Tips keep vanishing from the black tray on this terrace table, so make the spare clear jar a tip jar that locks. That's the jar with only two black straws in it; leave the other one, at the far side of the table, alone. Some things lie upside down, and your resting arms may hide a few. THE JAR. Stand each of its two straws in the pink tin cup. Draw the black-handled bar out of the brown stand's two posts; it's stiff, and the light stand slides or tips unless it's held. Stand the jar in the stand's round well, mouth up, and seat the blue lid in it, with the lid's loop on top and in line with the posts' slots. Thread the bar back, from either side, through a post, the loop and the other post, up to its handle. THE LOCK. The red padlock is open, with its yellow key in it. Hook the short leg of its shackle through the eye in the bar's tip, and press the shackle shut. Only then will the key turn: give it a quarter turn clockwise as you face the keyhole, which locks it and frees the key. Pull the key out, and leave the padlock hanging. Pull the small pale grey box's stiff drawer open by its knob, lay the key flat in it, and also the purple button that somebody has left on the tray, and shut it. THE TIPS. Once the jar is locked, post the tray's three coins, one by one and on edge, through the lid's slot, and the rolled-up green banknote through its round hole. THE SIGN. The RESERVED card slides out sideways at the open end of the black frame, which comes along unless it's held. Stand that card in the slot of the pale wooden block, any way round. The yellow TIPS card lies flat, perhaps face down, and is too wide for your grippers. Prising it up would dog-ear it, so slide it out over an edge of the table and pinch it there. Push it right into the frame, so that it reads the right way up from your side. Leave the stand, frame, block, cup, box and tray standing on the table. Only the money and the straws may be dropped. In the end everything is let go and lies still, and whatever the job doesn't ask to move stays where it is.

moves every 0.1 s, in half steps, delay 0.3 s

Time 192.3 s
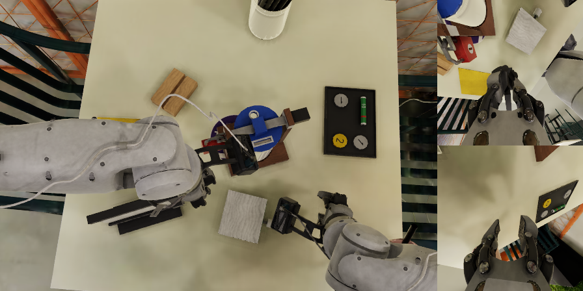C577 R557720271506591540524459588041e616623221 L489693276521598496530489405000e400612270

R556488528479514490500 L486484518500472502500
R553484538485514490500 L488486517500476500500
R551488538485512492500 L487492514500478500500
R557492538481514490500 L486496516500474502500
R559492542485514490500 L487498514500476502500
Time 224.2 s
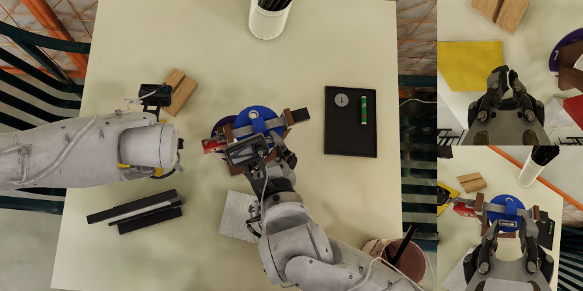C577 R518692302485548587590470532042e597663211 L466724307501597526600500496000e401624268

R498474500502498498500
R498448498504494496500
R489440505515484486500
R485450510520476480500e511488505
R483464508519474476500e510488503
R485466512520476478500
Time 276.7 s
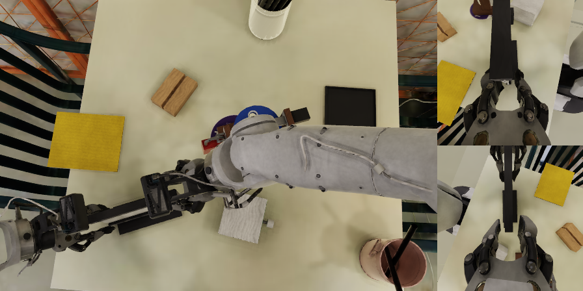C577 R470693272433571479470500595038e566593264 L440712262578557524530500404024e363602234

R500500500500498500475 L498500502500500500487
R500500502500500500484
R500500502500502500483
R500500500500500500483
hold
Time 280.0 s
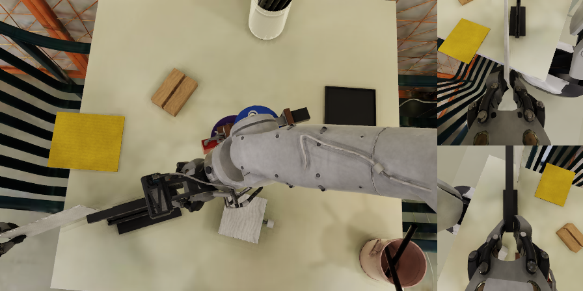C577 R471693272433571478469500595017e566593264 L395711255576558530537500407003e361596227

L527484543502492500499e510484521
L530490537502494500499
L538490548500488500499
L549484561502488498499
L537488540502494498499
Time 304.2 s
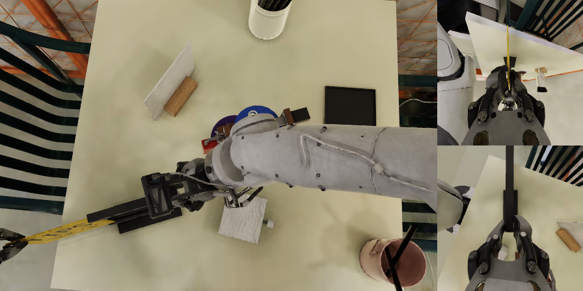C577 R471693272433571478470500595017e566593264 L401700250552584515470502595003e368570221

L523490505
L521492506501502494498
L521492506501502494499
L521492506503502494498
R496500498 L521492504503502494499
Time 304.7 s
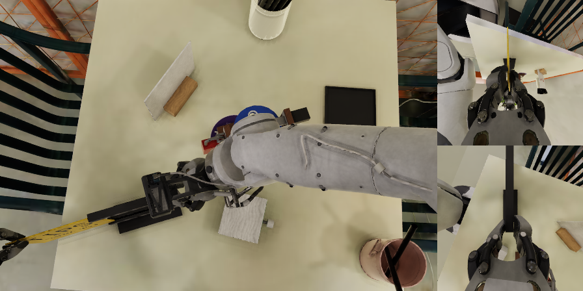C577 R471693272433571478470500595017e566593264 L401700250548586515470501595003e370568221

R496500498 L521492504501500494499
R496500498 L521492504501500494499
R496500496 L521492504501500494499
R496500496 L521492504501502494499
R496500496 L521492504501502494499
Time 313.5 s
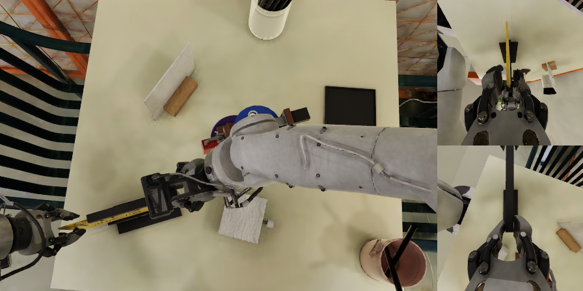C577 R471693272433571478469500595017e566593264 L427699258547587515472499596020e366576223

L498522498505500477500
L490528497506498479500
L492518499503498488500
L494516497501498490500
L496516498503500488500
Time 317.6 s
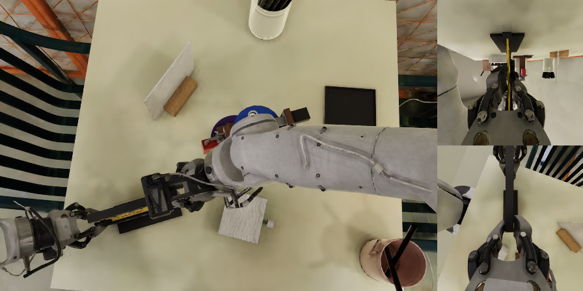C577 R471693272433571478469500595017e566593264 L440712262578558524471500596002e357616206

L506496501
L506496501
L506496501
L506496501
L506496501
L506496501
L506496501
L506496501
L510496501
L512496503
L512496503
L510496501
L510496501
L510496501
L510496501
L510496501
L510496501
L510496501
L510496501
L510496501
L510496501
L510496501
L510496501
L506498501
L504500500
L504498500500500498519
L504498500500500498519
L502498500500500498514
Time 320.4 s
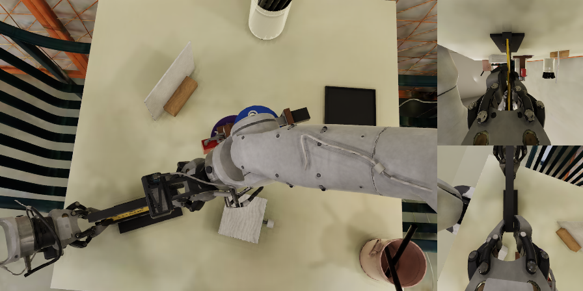C577 R471693272433571478470500595017e566593264 L440712262578558524471500596002e357617206

L502498502
hold
hold
hold
R498500500500500500520 L490492497
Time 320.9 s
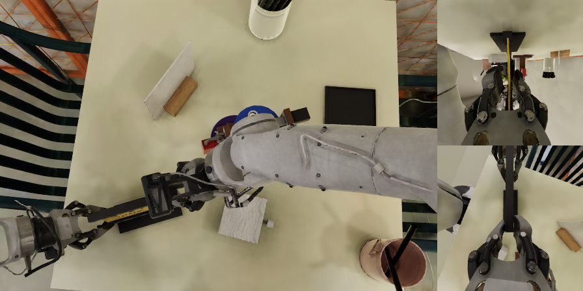C577 R471693272433571478470500595017e566593264 L440712262579557524471500596020e357616206

R500500500500500500520 L477484493
R510490503500500500516 L471480489
R521478508 L472480487
R528472513 L470462485
R528474515 L468444486
R519484512 L476460487
R523460511 L474458485
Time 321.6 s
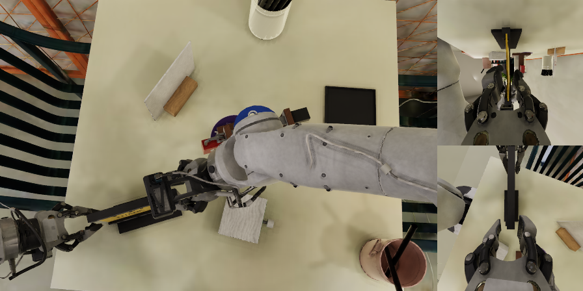C577 R472692272433571478469501595035e567592263 L435708261579557524471500596020e356608209

R531434510 L468440488
R528438517e543472473 L477460491
R518458514e534488480 L493488495
R511472507
R511478507
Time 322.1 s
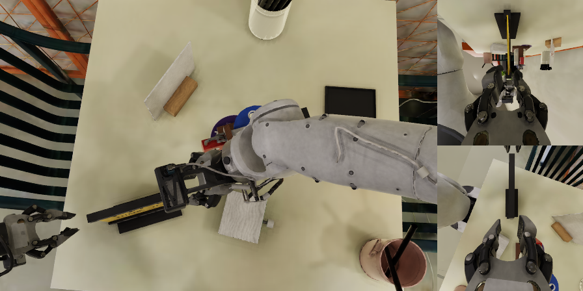C577 R478681274433571477469501595035e573585259 L427694258579557524471500596020e361585220

R511482507
R509482505
R509484505
R509484505
R507484505
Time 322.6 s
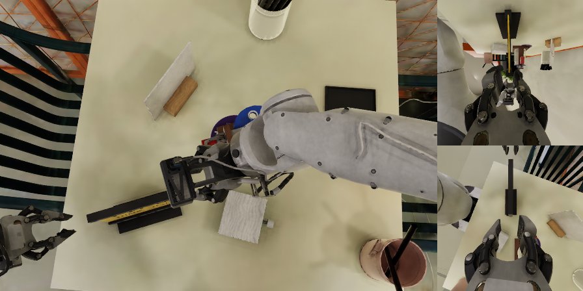C577 R481675275433571478469501595035e578583256 L427693258579557523471501596020e362583221

R505490506
R504496504
R504498504
R502498504
R502498504
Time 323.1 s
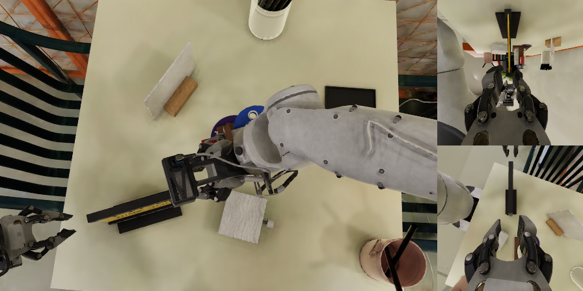C577 R482672275433571478469501595035e579581255 L427693258579557524471500596020e362583221

R502498504
R502498504
R502498504
R502498504
hold
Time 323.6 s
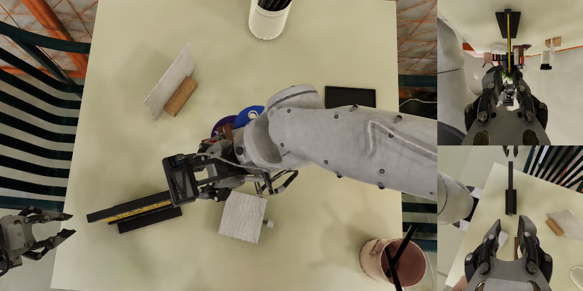C577 R482672275433571478469501595035e579581255 L427693258579557524471500596020e362583221

hold
hold
hold
hold
hold
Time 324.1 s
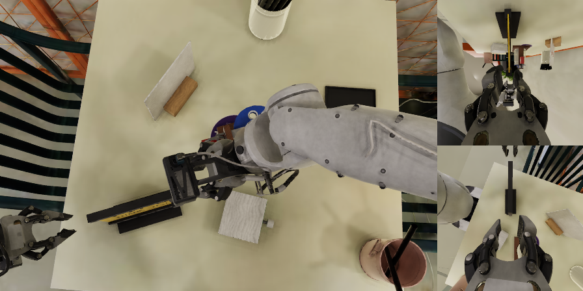C577 R482672275433571478469500595035e579581255 L427693258579557524471500596020e362583221

hold
hold
hold
hold
hold
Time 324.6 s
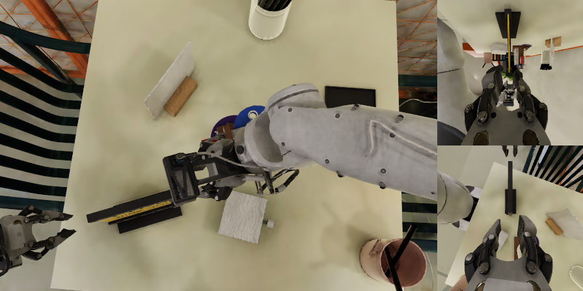C577 R482672276433571478469500595035e579581255 L427693258579557524471500596020e362583221

done
